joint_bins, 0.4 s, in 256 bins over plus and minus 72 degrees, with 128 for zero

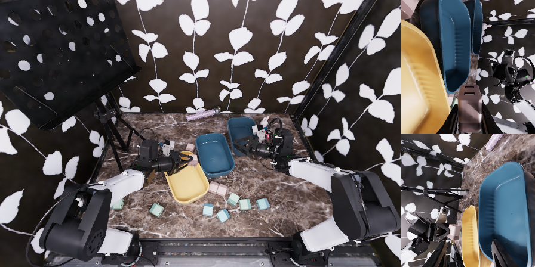R joints 9 93 46 21 -52 52, 380 -111 177, 43 86 -27, 14 -37 -92, 55. L joints -12 83 36 15 50 -60, 318 105 146, 36 -86 -36, 10 -35 93, 28. Camera -59 59 789, 64 -1 -77, 0 -100 1

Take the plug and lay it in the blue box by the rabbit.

133 139 125 164 123 152 147 123 150 136 164 131 110 0
